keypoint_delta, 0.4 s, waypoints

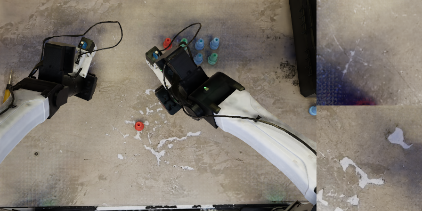R 33 669 185, -26 92 30, 77 1 63, 39. L -195 732 236, 16 89 42, 93 0 -37, 25. Camera 752, 1 98 21, 100 -1 0

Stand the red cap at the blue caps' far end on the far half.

R469484437491494508498492513 L500480498494500504508500499
